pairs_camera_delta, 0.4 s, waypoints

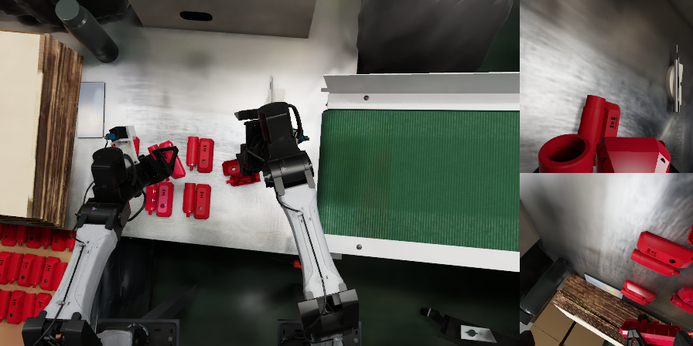R -44 -84 918, -52 -30 80, 0 93 36, 94. L -230 -44 979, 41 -52 75, 79 -22 -58, 70. Camera 1083, -1 -12 -99

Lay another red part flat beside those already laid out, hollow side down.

R: position x=+0 y=+39 z=+44 rotation rx=-15.9 ry=+19.4 rz=-0.9 grip=+1 | L: position x=-67 y=+33 z=+35 rotation rx=-9.9 ry=-19.1 rz=+7.5 grip=-11
